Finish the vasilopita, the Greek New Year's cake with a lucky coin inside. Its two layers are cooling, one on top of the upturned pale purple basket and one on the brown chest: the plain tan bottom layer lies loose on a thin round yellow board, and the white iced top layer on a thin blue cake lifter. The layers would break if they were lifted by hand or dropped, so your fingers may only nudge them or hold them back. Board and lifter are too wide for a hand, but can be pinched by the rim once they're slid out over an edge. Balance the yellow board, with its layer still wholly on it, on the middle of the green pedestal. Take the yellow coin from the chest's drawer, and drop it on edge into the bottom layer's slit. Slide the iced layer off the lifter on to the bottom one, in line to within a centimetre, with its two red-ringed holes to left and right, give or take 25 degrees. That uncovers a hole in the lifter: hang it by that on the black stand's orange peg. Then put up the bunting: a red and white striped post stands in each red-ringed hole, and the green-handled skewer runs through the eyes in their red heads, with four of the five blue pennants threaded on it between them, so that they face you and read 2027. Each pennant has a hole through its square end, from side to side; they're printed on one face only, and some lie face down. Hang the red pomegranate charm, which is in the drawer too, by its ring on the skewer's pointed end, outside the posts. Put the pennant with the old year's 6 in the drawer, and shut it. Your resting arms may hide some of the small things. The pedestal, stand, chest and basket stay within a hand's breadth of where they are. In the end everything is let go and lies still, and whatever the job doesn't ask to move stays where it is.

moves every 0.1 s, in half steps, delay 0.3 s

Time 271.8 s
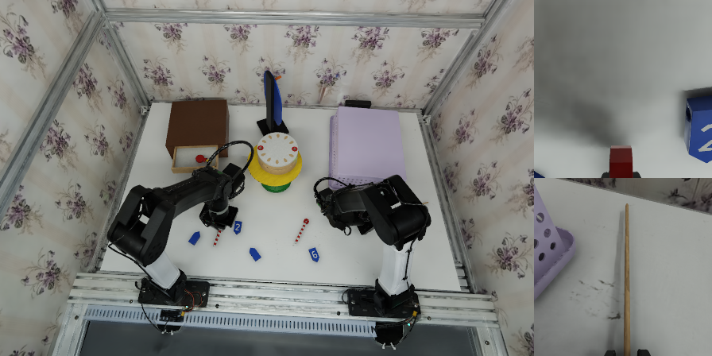C560 R593730349586544527532496405011 L461731339494599488596503473008

R424364573519414464490 L543408551551488492494
R421370571522410462490 L545404555555486492494
R411368570526402464490 L546398561559486490494
R394366565527388466490 L551396565562486488494
R380362564530378469490 L553394569563486485494
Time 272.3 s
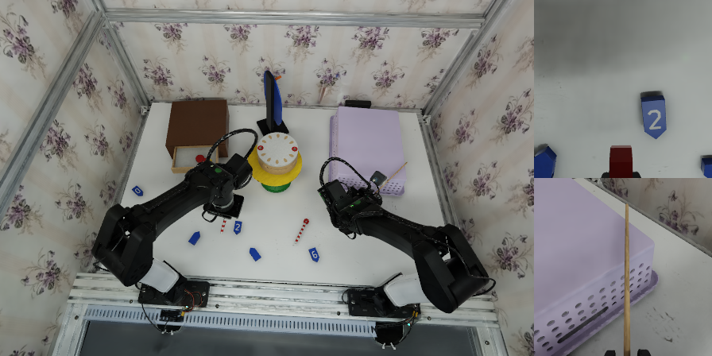C560 R581708358564541565573493432011 L468715345496599512597506477008

R376366557531374470490 L555392572566484483494
R381376550531378473490 L558388573568484482494
R386384538530378476490 L561382574571484480494
R385386529529378479490 L563376574574486476494
R390376529532380484490 L564372576577484474494
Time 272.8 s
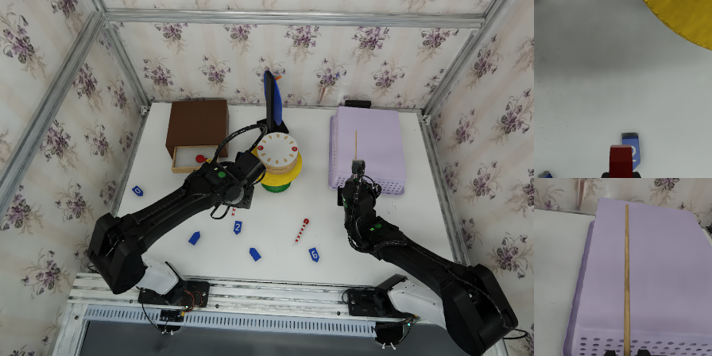C560 R563697370505534594598481501011 L477700355498590544598510483008

R393376527532380484490 L566370575579484473494
R401398520529382481490 L570368573580486470494
R408412513524382482490 L573372571580486470494
R415420509522384483490 L568398570568490475494
R423424507521388484490 L561428566555492480494
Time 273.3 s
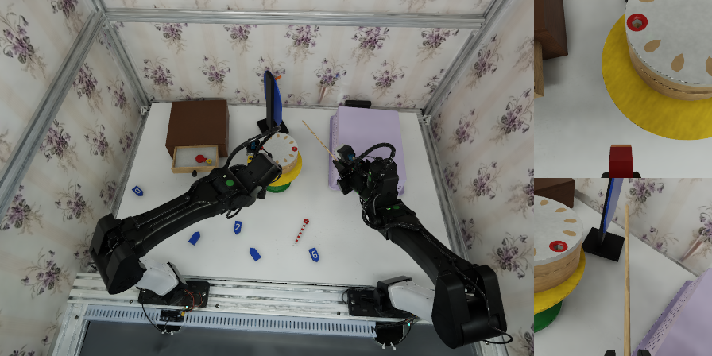C560 R548688378451534580577474558011 L487687364501570571599509489008

R431426512524400486490 L539462560534496487494
R439430519525412488490 L524480553518498492494
R458454519525440491490 L509480536512496493494
R473474518523464492490 L506476522509496492494
R486484499518482495490 L510468510510500490494
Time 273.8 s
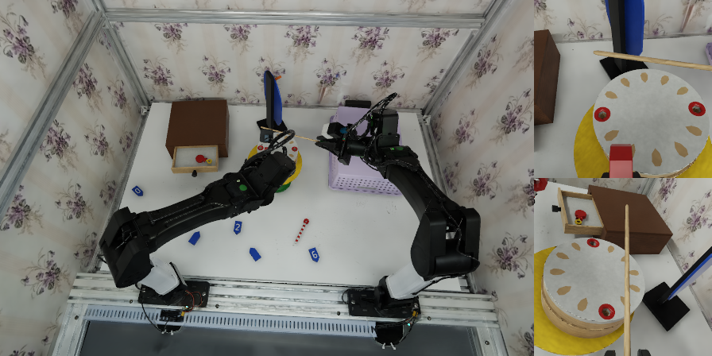C560 R531677389412537531518465592011 L497679375503547588600505494008

R491476501516494496490 L512466509512500489494
R494464501517498497490 L512466509512500489494
R495458503518498499490 L512466509510500490494
R495458503518498499490 L511468507510500490494
R495458503518498499490 L510470506508500491494
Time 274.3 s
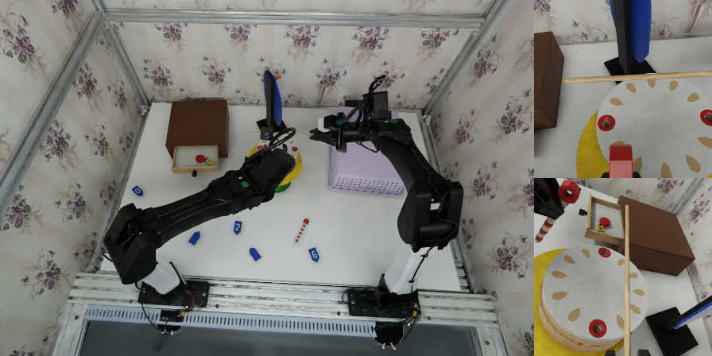C560 R529679392410538520504463593011 L496680377502547588600506495008

R493458504518500499490 L507474505507498492494
R495464503515500498490 L505478504506498494494
R496472500512500498490 L503482501504498495494
R498476501511500498490 L502492499
R500480500508502498490 L499498498
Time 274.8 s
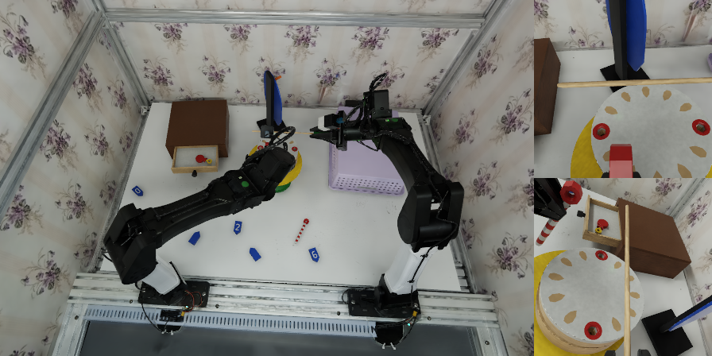C560 R529677392409538520504461592011 L498677378503544590600503495008

R502486499506502499490
R503492501
hold
R501506502
R501506502
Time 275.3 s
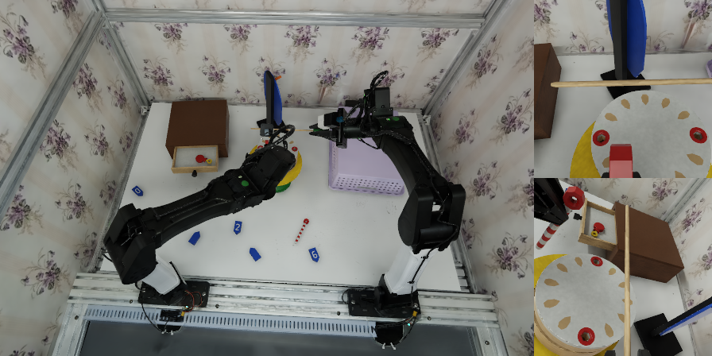C560 R528673392410537521503456590011 L498676379503543590600502496008

R500506500
R500506500
R500506500
R500506500
R500506500
R500506500
R500506500
R500506500 L490484515514506497494
R500506500 L481470532527510491494
R500506500 L463472540533510490494
R500506500 L454476545536510491494
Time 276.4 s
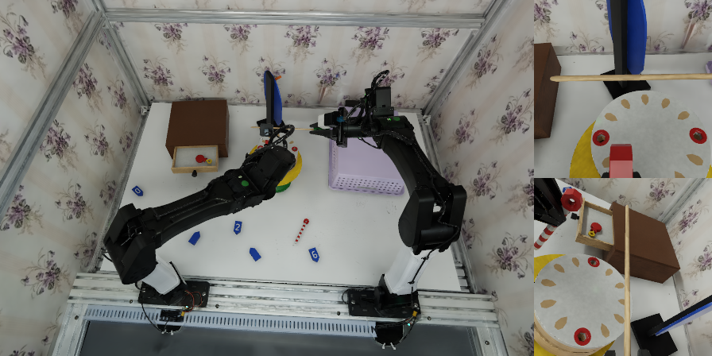C560 R528673392410537522504455589011 L498676379503542591600501496008

R500506500 L448484546535512494494
R500504500 L442490544536512495494
L450500545530510499494
L464506541523510500494
L492506542513508502494
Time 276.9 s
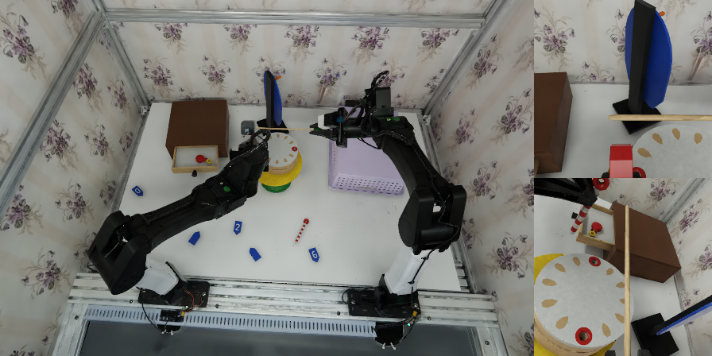C560 R528673392410537522504455589011 L484675387504525597600498496008

L510516545504508502494
L531524533499508505494
L542516525498506504494
L535506512501508502494
L526502508503506501494
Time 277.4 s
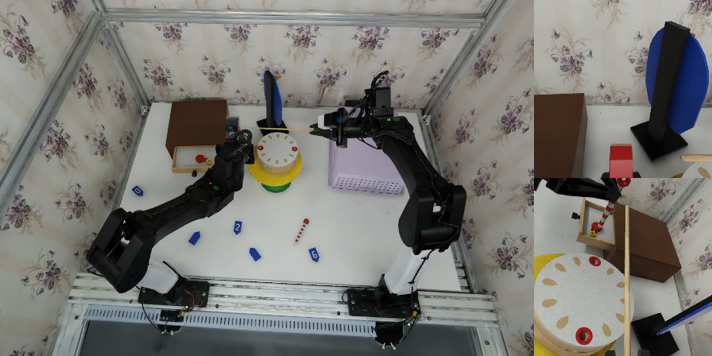C560 R528673392410537522504455589011 L478675394503518598600498497008

L516510504
L514512504
L512512505
L512514505
L509512504
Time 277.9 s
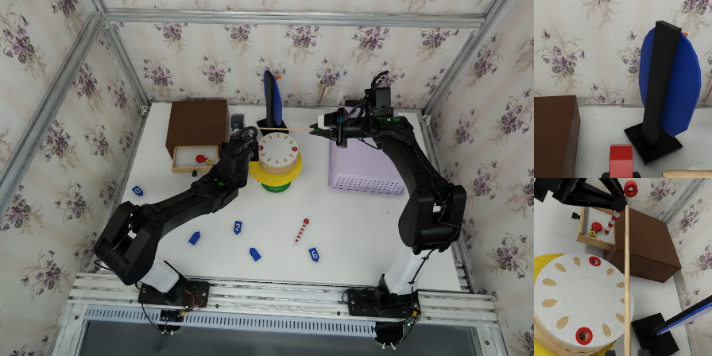C560 R528673392410537522504455589011 L481675396504518598600498496008

L508508502
L505504501
L504502500
L503504498
L502504499
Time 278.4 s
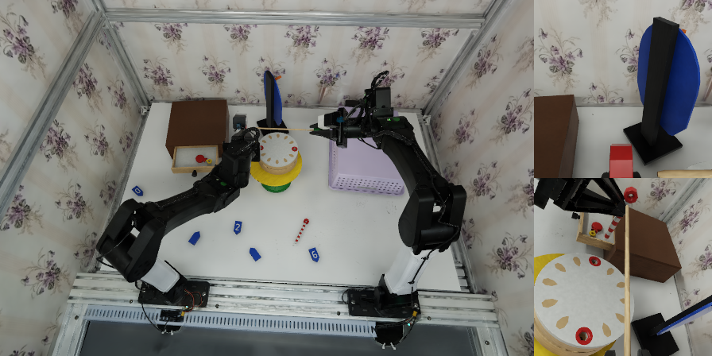C560 R528673392410537522504455589011 L482677396505517598600499496008

L502504499
L500504500
L499504498
L499504498
L499504498
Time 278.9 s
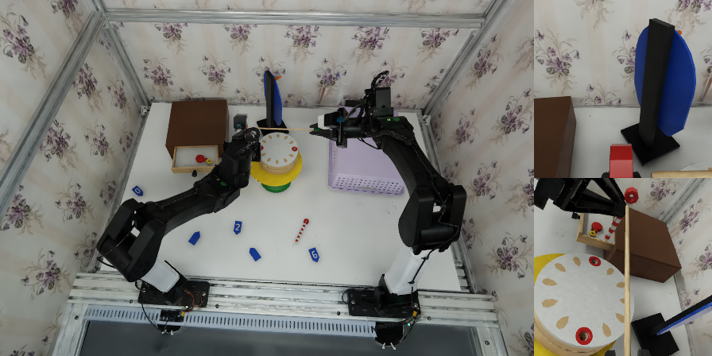C560 R528673392410537522504455589011 L482676396506517598600499494008

L499504498
hold
L502510496
L509516495
L509516495
L501512497
L493504500
L491498501
L492498502
L492498502
L494498501
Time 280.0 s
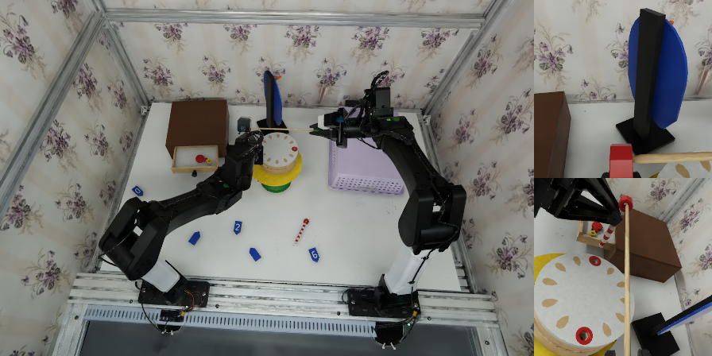C560 R528673392410537522504455589011 L484679395508518598600500492008

L496500500
hold
hold
hold
hold
L503502501
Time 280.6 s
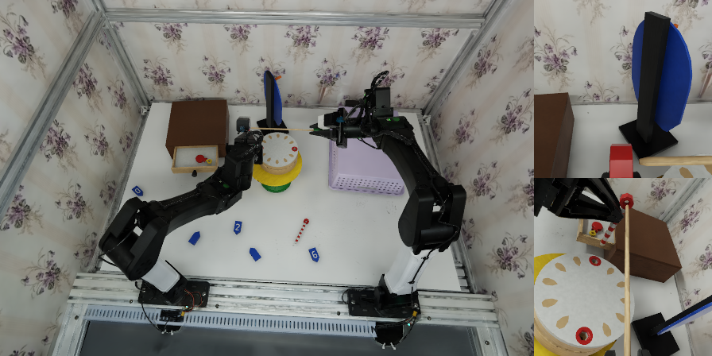C560 R528673392410537522504455589011 L484678395506517598600500494008

L506502503
L510502501
L514500501
L512494500
L510490501
L506488503
L506488503
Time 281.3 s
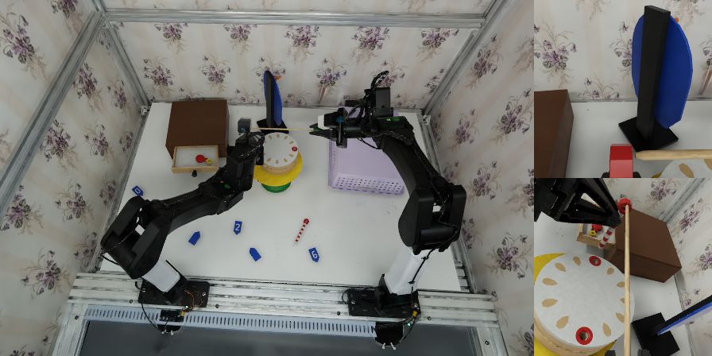C560 R528673392410537522504455589011 L484680395505518598600500494008

L506488503
L506488503
L506488503
L505486501
L505488501
L506492499
L506496499
hold
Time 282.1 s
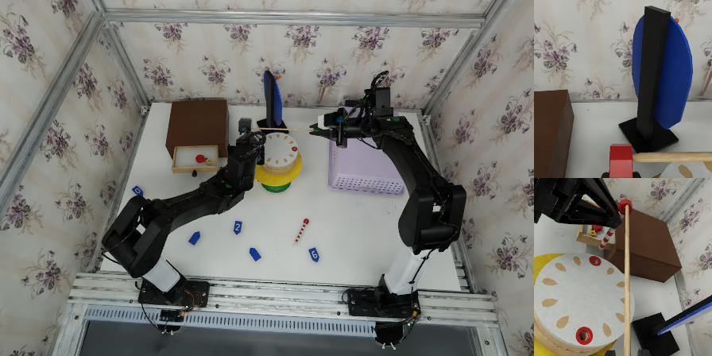C560 R528673392410537522504455589011 L485680396505518598600500495008

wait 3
L509502499
L520502498498498501494
L536502498
L545504497
L544506496498494504494
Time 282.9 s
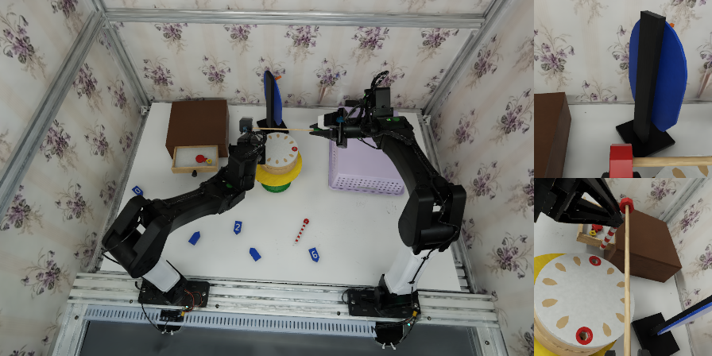C560 R528673392410537522504456589011 L486679396506517598600499494008

L541506495498492504494
L539508496498492504494
L537508497498492504494
L537508497496492505494
L539510496496492505494
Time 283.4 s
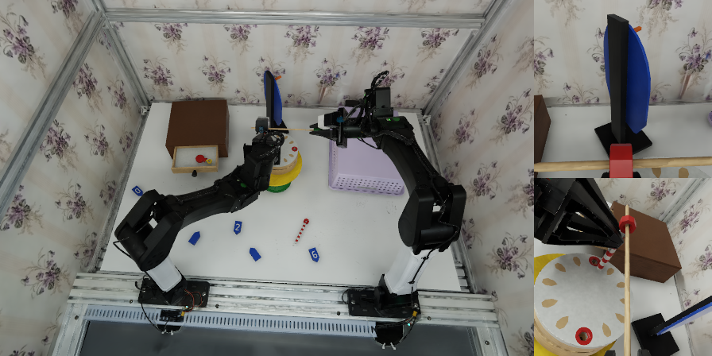C560 R528673392410537522504455589011 L498678395508517598600499492008

L542510497496492505494
L542510497498494504494
L542510497498494504494
L542510497499494505494
L537510497499494505494
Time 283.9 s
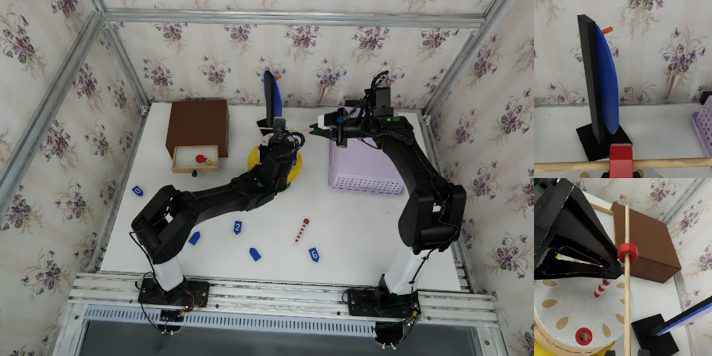C560 R528673392410537522504455589011 L509677394508517598600498492008

L530508496498496504494
L512508498498494504494
L500508500498494504494
L494510501498494504494
L494508501499494505494
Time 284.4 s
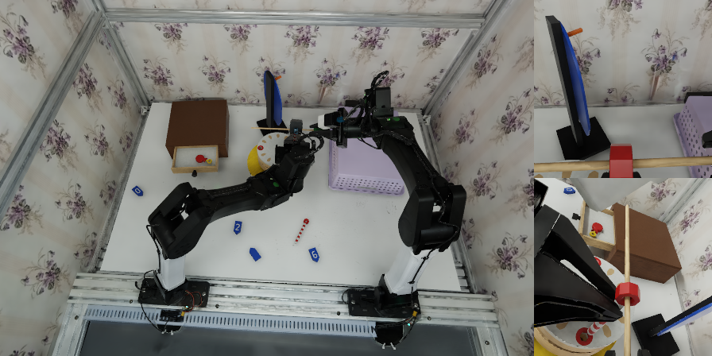C560 R528673392410537522504455589011 L519677393509517598600498491008

L494510501499494505494
L494508501499494505494
L494508501498496504494
L494508501
L496508500
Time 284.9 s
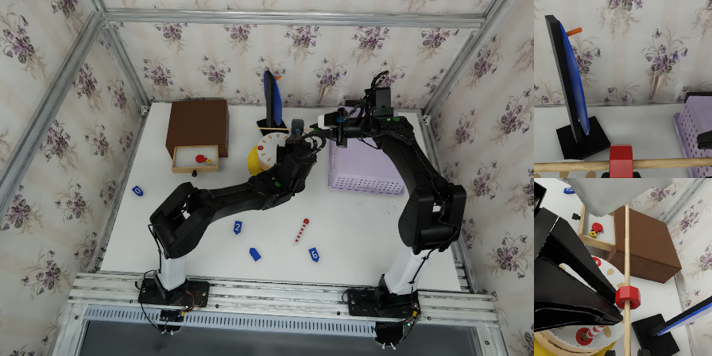C560 R528673392410537522504456589011 L519677393507517598600498493008

L497506499
L499504498
hold
hold
hold
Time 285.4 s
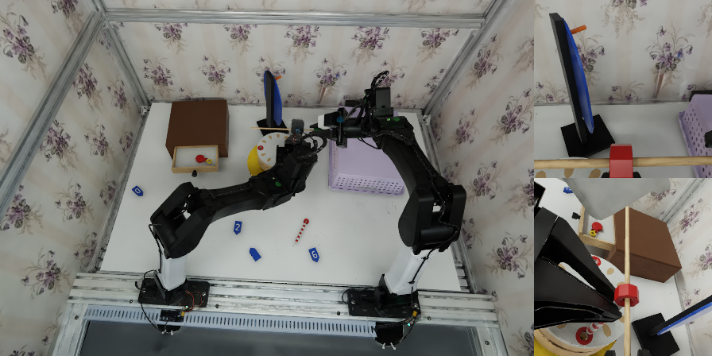C560 R528673392410537522504456590011 L518678393506518598600500494008

L498504501501500502514
L497504499501498502511
L493500483499498503508
L490498467498496501500
L486502443497496502500
L479500427494494501500
L461502407484488496500
L447508395474484492500
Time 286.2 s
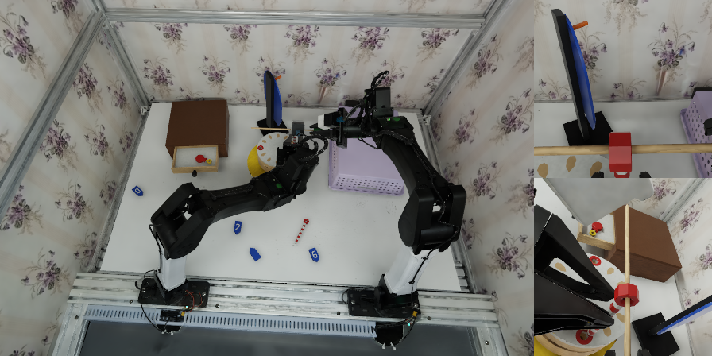C560 R528673392410537522504456590011 L519681390505520598600502495018

L435528394461476488500
L425550398450472489500
L422564397439466486500
L421564391433462483500
L425570373423458478500
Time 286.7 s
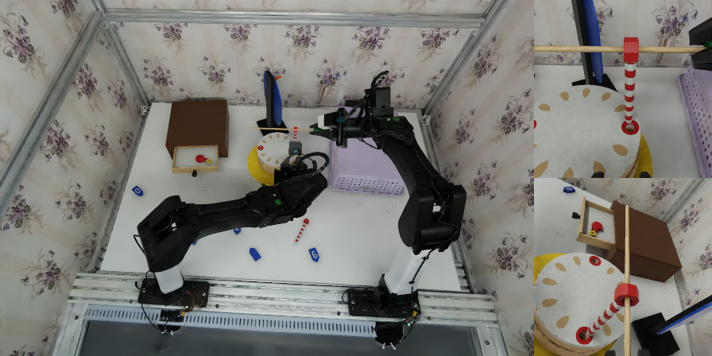C560 R528673392410537522504456590011 L515683373501533594600498499018

L428580354412456475500
L434590344404456474500
L441590340402456473500
L445584340403458472500
L447578339403462472500
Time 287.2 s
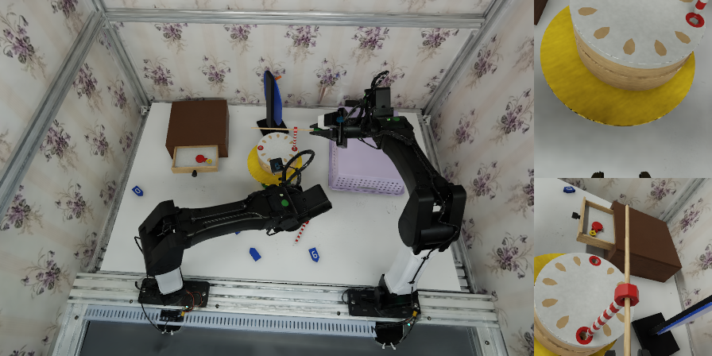C560 R528673392410537522504456590011 L506697351491573568596488526018

L442572347407464475500
L445564356413468476500
L449548391434474485500
L457534421453480490500
L474514455474488494500
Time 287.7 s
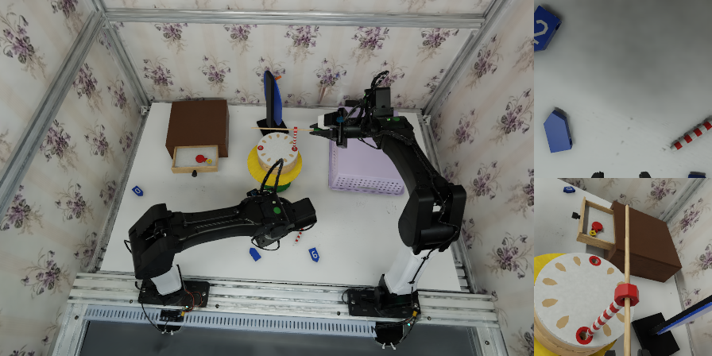C560 R528673392410537522504456590011 L496715325495598518586495552018

L479502475487494498500
L483494487493496500500
L482492489496496500500
L482494489496496500500
L481494490494498501500
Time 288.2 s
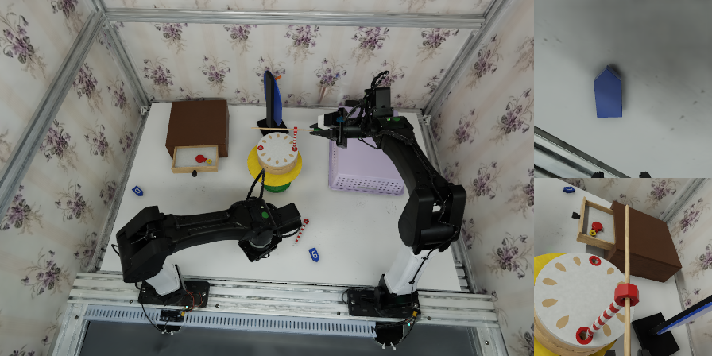C560 R528673392410537522504456590011 L492720317498600501582501558018

L480494489494498501500
L480494489495498503500
L482494489
L486498492
L489500493
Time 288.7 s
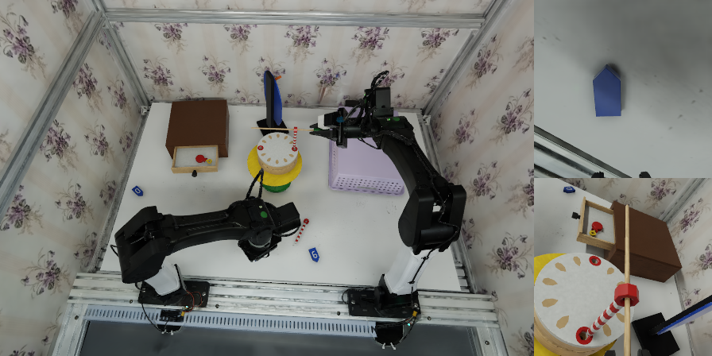C560 R528673392410537522504456590011 L492720317499600501581501559018

L493502495
L496500498
hold
hold
hold
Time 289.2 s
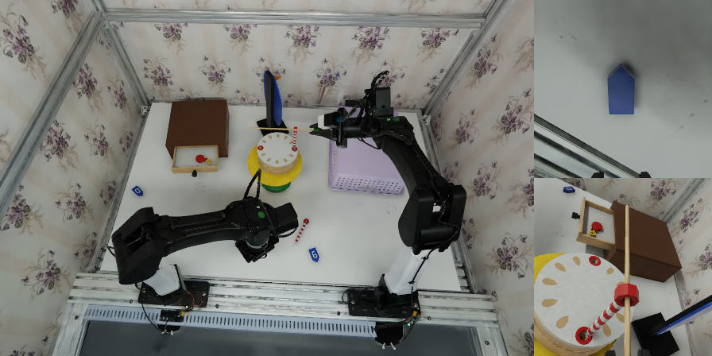C560 R528673392410537522504455589011 L490719316497600499581503559018

hold
R501500495
R504500491
R504500491
R504500491
R504496491
R503494494
R503492494
R503492494
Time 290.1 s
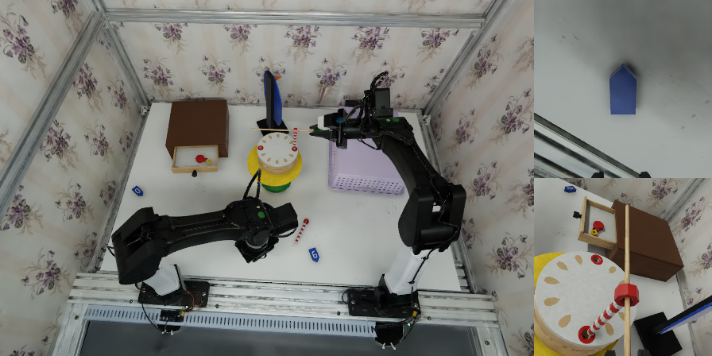C560 R529674392410537522504456590011 L490719316497600499581503559018

R502492492
R500492493
R500490493
R500488496
R501492497
hold
